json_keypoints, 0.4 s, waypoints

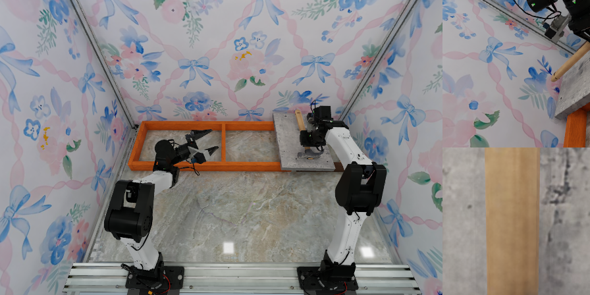R 526 -318 128, 48 -1 -88, -3 -100 0, 24. L 418 106 268, 40 -91 14, -39 -31 -87, 70. Camera -108 68 889, 62 1 -79, 1 -100 0
{"right": {"points": [468.9, -316.5, 233.4, 526.8, -295.7, 128.0, 525.5, -339.8, 127.8]}, "left": {"points": [370.2, 214.9, 251.3, 400.4, 92.4, 229.0, 435.4, 119.8, 307.2]}}

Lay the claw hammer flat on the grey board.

{"right": {"points": [467.2, -318.4, 233.1, 526.0, -310.4, 128.3, 525.3, -330.4, 128.3]}, "left": {"points": [370.2, 215.0, 251.4, 400.5, 92.4, 229.4, 435.2, 119.8, 307.5]}}
